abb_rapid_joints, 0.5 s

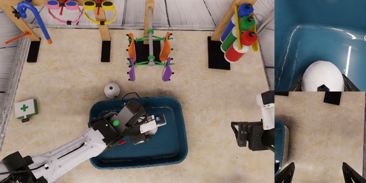R joints -11 61 64 -63 -9 -14, 252 -329 218, 52 6 -85, 10 -100 -1, 87. L joints -46 106 59 -7 19 25, 265 -47 42, 14 -62 -78, -97 -22 0, 63. Camera 154 -4 754, 34 1 -94, 2 -100 0
T_ROB_R: MoveAbsJ [-10.9,60.7,63.8,-63.5,-8.5,-14.3], vmax, fine, tool0;
T_ROB_R: g_MoveTo 87.2;
T_ROB_L: MoveAbsJ [-45.9,106.4,58.8,-7.4,18.7,24.8], vmax, fine, tool0;
T_ROB_L: g_MoveTo 62.7;

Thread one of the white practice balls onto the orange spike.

T_ROB_R: g_MoveTo 87.8;
T_ROB_L: MoveAbsJ [-46.0,101.6,64.3,-18.1,19.2,24.9], vmax, fine, tool0;
T_ROB_L: g_MoveTo 48.8;
